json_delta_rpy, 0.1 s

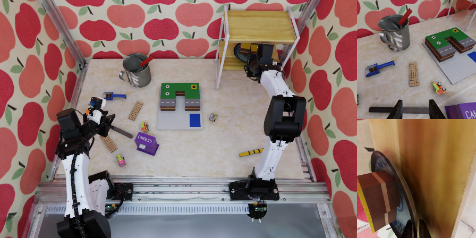R 564 -338 180, 78 -4 -63, -63 3 -78, 10. L 261 287 216, 80 -38 -47, -43 -90 -1, 33. Camera -177 -2 968, 48 1 -87, 0 -100 -1

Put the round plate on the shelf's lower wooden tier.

{"right": {"position": {"x": -1.4, "y": 0.2, "z": -0.5}, "grip": 0.30}, "left": {"grip": 0.35}}
